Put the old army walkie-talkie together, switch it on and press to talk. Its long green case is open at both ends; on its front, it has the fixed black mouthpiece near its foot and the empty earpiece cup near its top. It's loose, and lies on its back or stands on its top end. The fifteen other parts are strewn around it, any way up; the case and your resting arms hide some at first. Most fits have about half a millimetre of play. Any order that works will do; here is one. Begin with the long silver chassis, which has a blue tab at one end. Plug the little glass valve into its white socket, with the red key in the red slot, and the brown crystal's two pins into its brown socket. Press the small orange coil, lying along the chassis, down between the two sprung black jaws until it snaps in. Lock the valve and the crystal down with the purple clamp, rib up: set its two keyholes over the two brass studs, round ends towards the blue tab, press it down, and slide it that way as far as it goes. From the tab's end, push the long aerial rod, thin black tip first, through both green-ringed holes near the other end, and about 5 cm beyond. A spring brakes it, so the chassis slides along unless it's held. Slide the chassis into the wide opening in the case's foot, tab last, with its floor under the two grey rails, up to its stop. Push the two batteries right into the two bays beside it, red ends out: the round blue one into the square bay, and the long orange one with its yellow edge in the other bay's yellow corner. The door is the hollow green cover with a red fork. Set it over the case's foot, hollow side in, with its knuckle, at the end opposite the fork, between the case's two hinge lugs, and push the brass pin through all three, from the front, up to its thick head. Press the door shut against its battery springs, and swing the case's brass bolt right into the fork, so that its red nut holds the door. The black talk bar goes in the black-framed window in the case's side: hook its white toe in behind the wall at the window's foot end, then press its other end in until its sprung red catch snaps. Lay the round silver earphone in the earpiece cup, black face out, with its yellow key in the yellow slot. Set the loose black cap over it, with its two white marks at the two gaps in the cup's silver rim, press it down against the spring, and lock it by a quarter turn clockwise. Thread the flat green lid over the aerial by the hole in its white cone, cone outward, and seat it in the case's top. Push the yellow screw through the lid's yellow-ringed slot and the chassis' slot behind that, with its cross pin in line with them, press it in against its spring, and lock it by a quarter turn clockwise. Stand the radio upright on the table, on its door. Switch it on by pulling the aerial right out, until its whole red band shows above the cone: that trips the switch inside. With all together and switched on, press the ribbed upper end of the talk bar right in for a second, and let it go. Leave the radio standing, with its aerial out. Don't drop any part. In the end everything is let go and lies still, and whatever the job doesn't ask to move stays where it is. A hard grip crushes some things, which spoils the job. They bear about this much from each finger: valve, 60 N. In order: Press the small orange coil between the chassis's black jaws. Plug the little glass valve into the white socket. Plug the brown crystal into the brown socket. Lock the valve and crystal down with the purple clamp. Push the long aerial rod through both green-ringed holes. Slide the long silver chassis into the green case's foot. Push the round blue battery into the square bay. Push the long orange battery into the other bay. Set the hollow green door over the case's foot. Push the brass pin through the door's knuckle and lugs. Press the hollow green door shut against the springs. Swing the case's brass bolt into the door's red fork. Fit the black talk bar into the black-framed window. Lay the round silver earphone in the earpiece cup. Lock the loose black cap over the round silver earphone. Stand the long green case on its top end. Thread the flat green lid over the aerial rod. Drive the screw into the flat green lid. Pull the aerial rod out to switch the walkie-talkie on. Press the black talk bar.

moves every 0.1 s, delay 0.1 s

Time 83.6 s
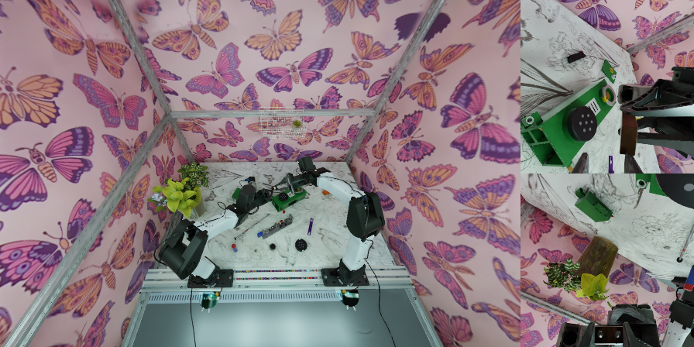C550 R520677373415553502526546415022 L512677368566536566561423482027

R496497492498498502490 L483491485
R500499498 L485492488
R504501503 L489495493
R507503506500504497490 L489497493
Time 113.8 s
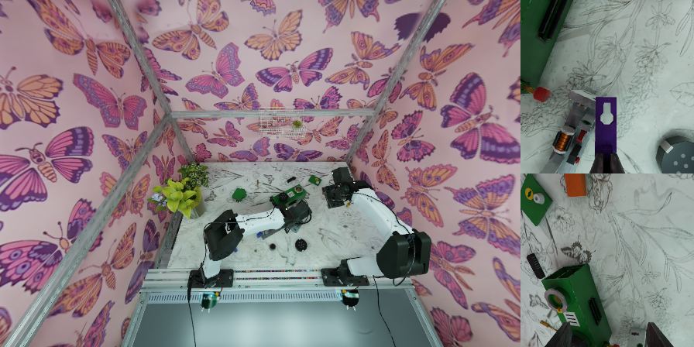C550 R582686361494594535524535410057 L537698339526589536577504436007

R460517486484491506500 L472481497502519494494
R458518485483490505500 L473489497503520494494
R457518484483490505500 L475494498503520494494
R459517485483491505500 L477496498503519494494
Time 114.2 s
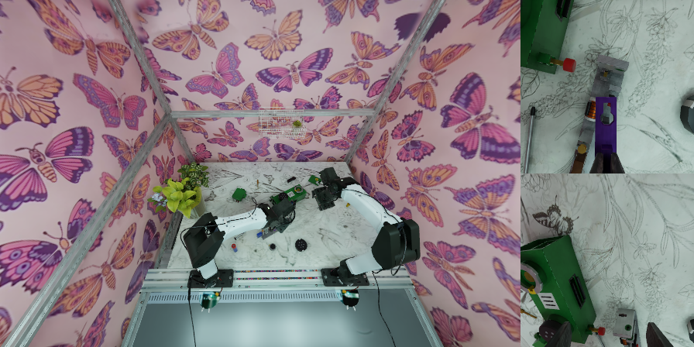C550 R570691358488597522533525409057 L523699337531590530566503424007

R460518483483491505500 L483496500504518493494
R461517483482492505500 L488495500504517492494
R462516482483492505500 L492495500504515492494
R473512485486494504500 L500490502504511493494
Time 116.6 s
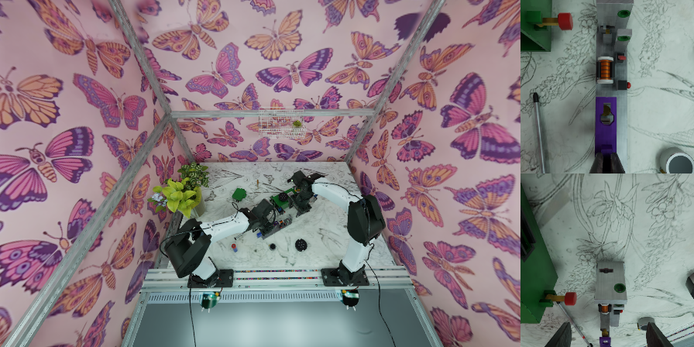C550 R545701351478597488550501413057 L513704336542587524548501412007

L502498502
L502498502
L501498502
L501498501
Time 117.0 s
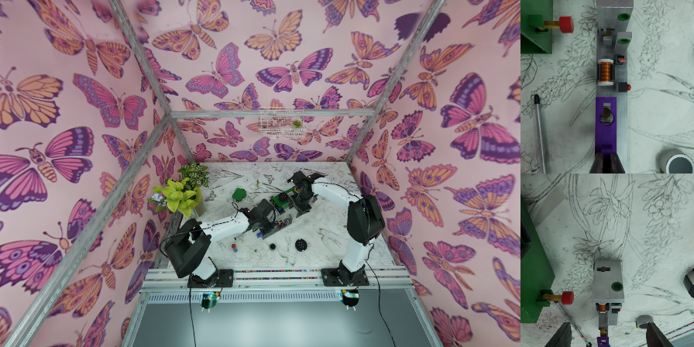C550 R545701350478597488550500413057 L513704337543587525548501412007

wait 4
R498509501
R496517501502500499500
R496519500
R497523497
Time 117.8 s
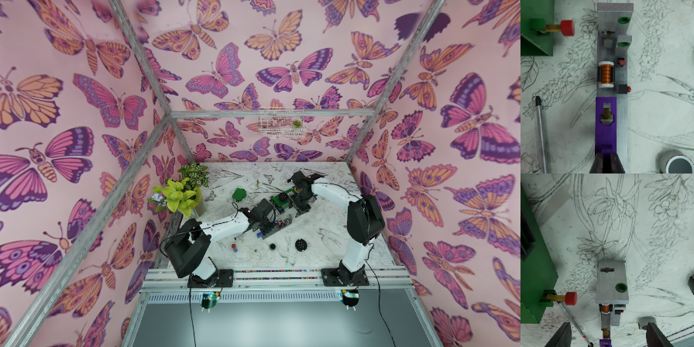C550 R544703350478597489550502414057 L514703337543587525548501412007

R497522498
R498521499
R498518499
R499516498
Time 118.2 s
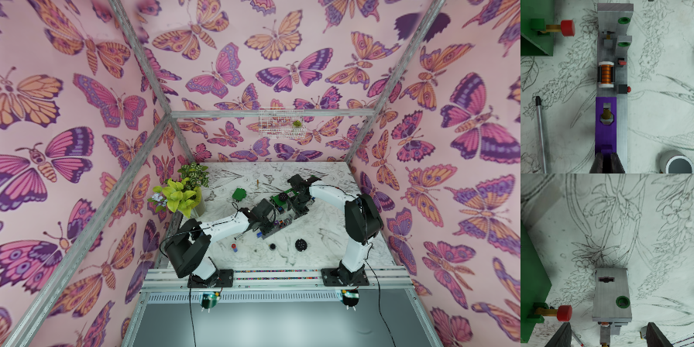C550 R543707350478597489550502414057 L514703337543587525548501412007

R499515498
R499516497
R499517497
R500515497
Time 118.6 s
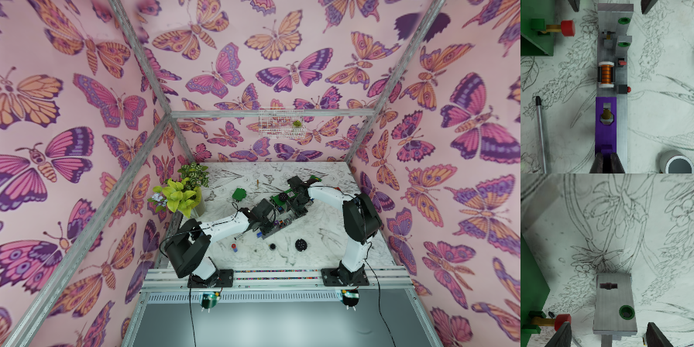C550 R542710350477597489550502414057 L514703337543587525548501412007

R501512498
R502509498
R502508497
R503508496
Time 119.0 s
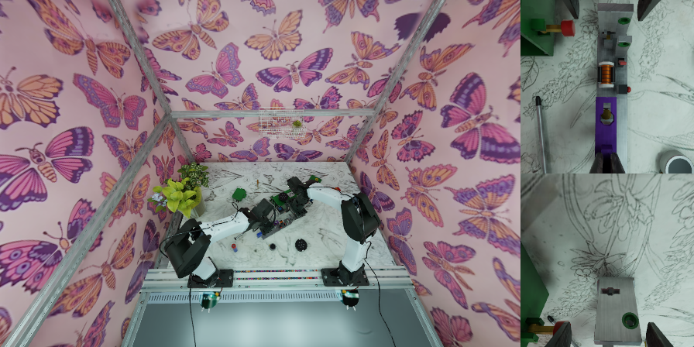C550 R542711350477597490550503414057 L514703337543587525548501412007

R503508496
R503506497
R502504499
R501502500
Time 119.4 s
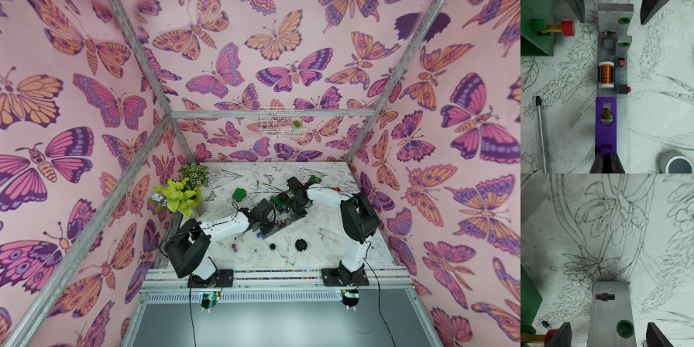C550 R542713349478597489550501413057 L514703337543587525548501412007

hold
hold
hold
R500500499499500500460
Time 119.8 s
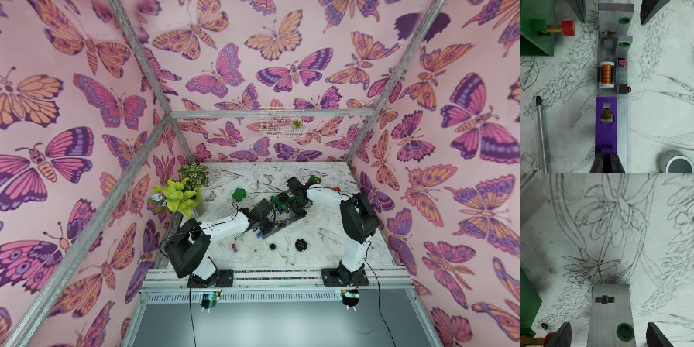C550 R542713349479597489550502413057 L514703337543587525548501413007

R501500499499499500460
R501500499499499500461
R500499499499499500468
R500500499499500500468
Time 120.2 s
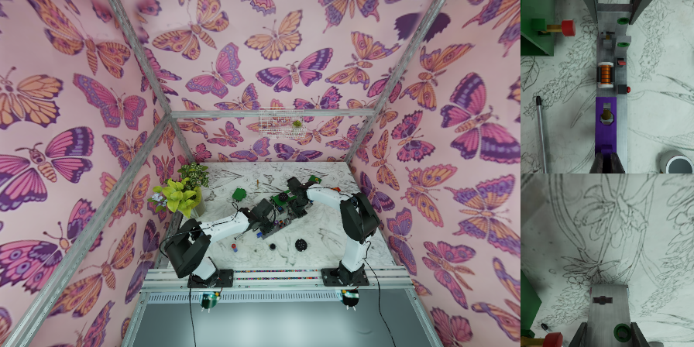C550 R542713349479597489550501413033 L514703337543587525548501413007

R501499499499500500468
L500503500499500501493
L501505499499500502493
L501507499
L500511499498499503493
L500511499498499503493
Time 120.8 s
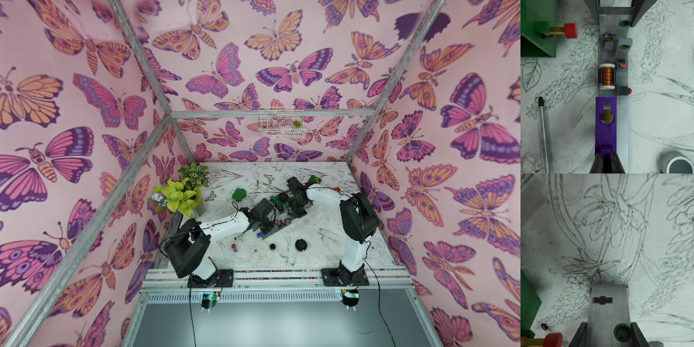C550 R542713349479597489550501413033 L514703337543587526549502413007

L500511498498500503494
L500511498498500503493
L501512498498501502493
L500513497498501502493
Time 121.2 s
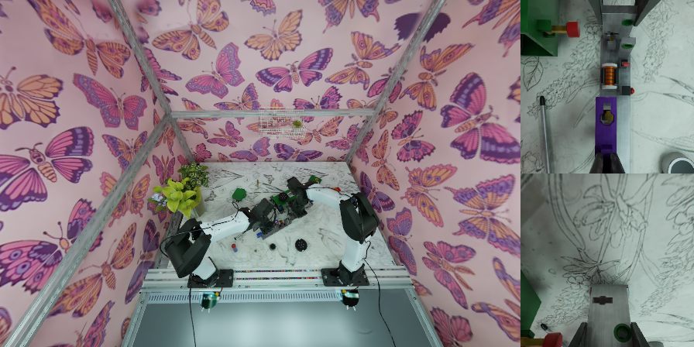C550 R542713349479597489550501413033 L514703338542587526550502413007

L500514497498501502493
L500514497498501502493
L500516497498501502493
L500517497498501502493
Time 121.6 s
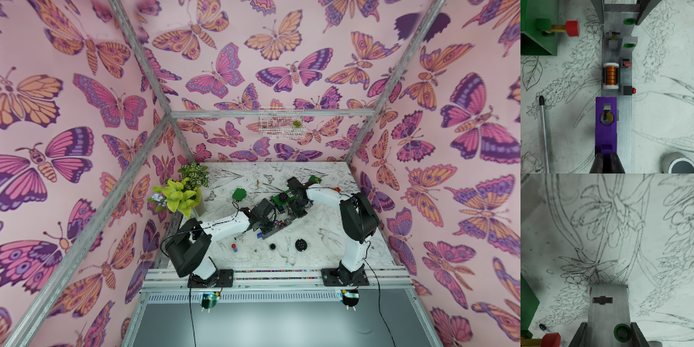C550 R543713349479597488550500414033 L514704338542587526550502413007

L499519497498501502493
L499518496498501502493
L498518495498501502493
L497517495497501503493
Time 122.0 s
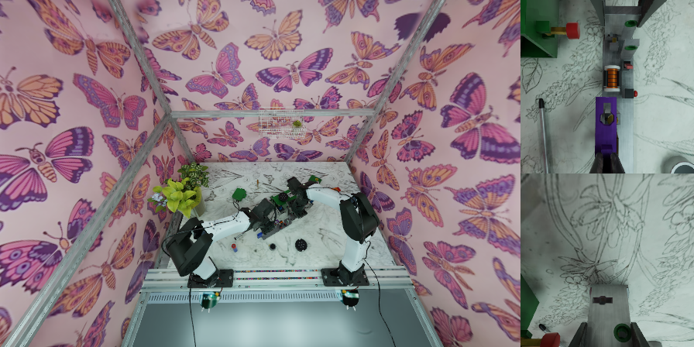C550 R543713349479597488550500414033 L514704338542587527550502413007

L497517495497501503493
L497516495497501503493
L497516495497501503493
L497514495498501502493
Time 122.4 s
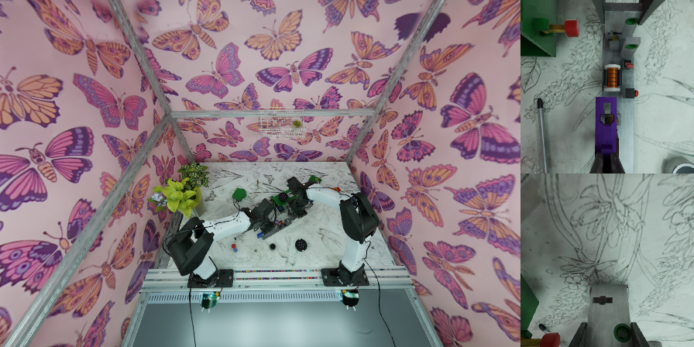C550 R543713349479597488550500414033 L514706338541587525550502413007

L498509496
L497508495
L497508495498500502494
L497508495498500502493
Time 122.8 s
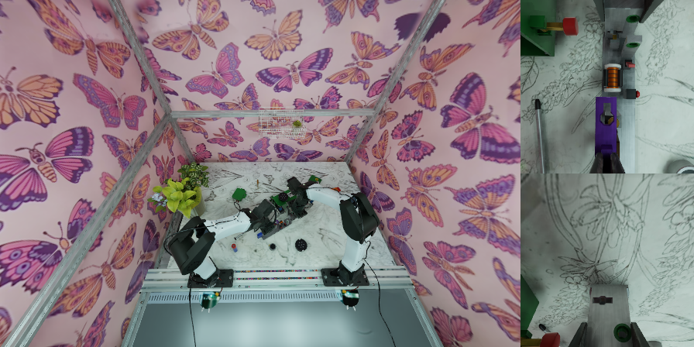C550 R543713349479597488550500414033 L514706338542587526550502413007

L497508495498500502493
L497508495498500502493
L497508495498500502493
L497508495498500502493
L497508495498500502493
L496508494498500503493
L497502494497500503493
L497495493497500503493
L498489492497500503493
L498482492496500503493
L498483495497500502494
L499483499
L500485500
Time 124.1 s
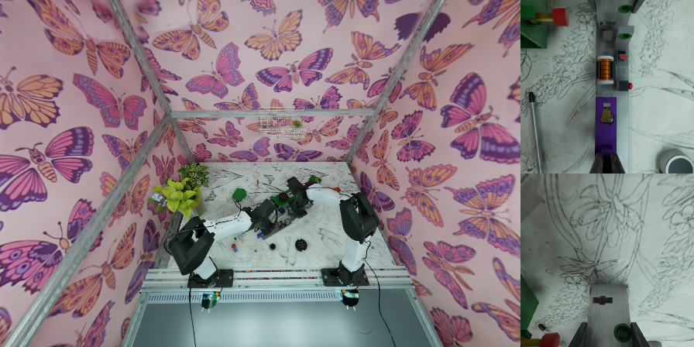C550 R543713349479597488550500414033 L513706336538590522549501413007

L502484502
L502485502501499498493
L503484502501499497493
L503485503502499497493
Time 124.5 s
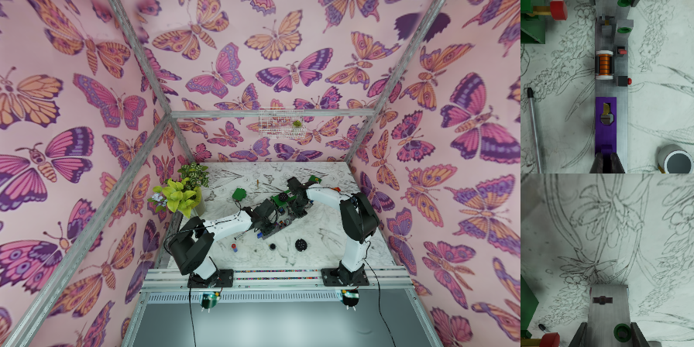C550 R543713349479597488550500414033 L513705335538590522549500413007

L504488503502499497493
L503496502
L502504501
L501506500
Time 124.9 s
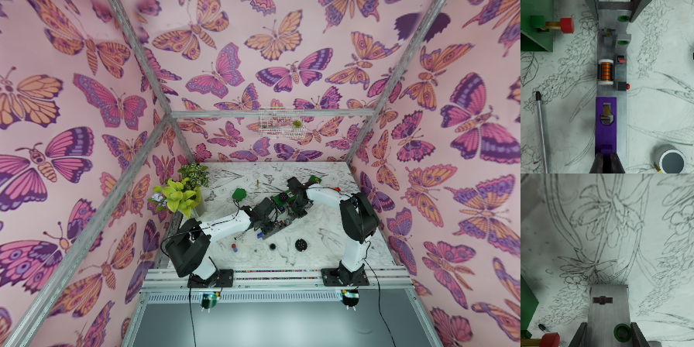C550 R543713349479597488550500414033 L514702336540589523550501413007

L501509500
L501512500
L501512500
L499512499
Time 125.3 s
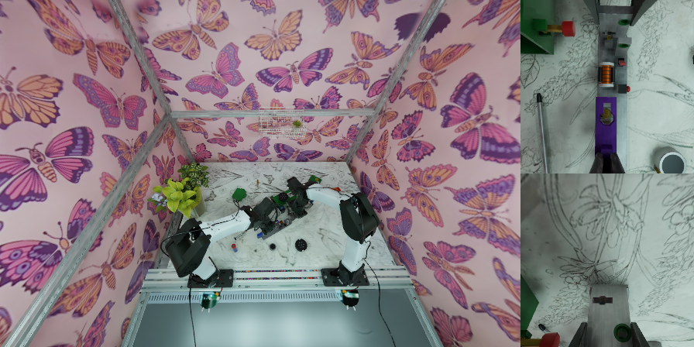C550 R543713349479597488550500414033 L514702336541588524550501413007

L499512499
L499512498
L499512498
L498513498
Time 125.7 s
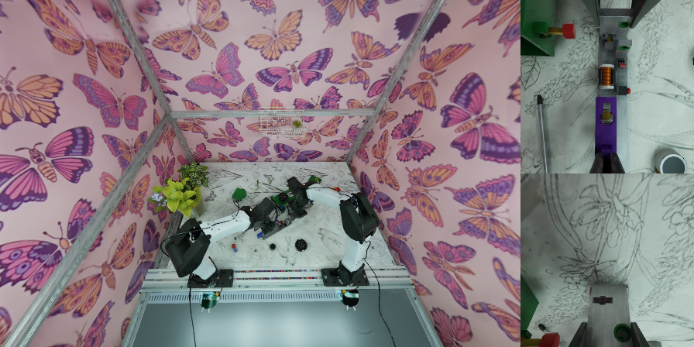C550 R543713349479597488550500414033 L514702337541588524550501413007

L498511498
L499508499
L500504500
hold
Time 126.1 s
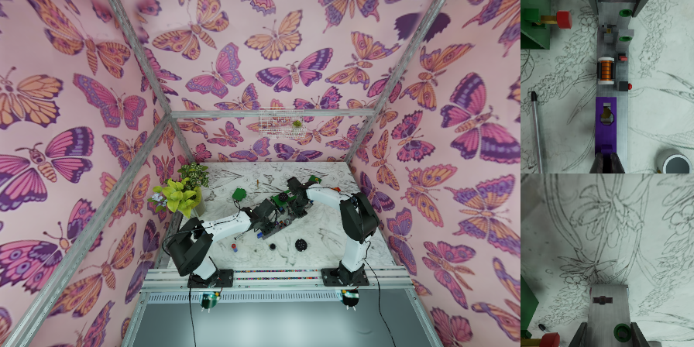C550 R543713349479597488550500414033 L514704336540589524550501413007

hold
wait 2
L500502499
L500504498499502500493
L500504498
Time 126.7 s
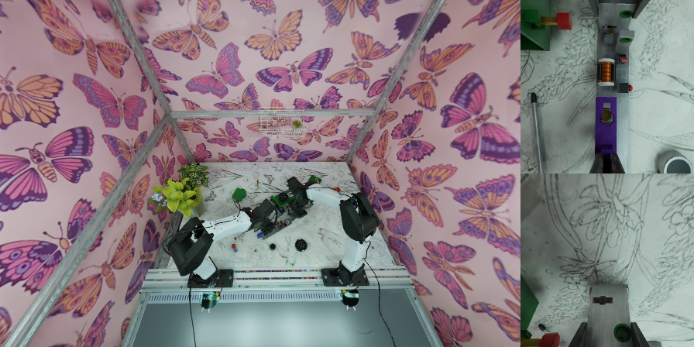C550 R543713349479597488550500414033 L514705336540589524550501413007

L501502498
L501501500
hold
L500502500
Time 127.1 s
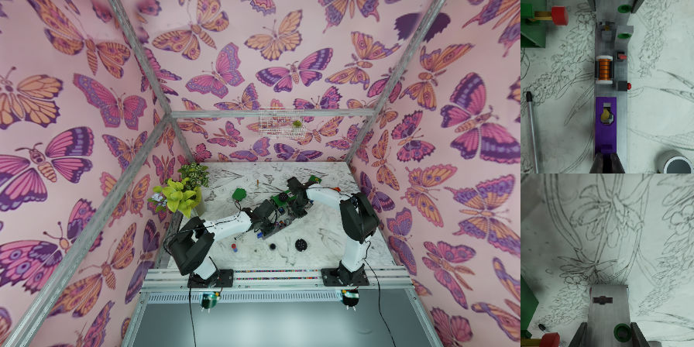C550 R543713349479597488550500414033 L514706336540589523549500413007

L500503499
L499504499
L498505499
L497507498
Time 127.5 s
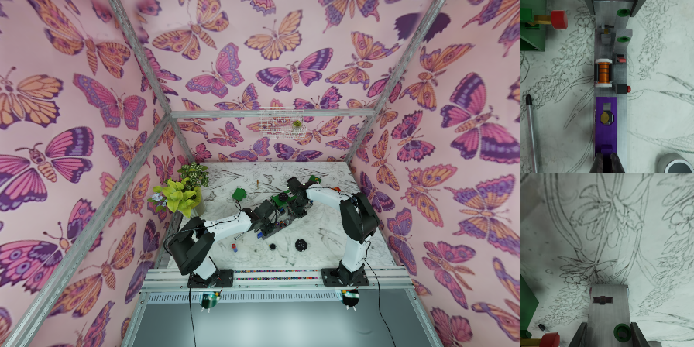C550 R543713349479597488550500414033 L515706336541588523549500413007

L497509498
L496509497
L495508497
L495508496498500503493
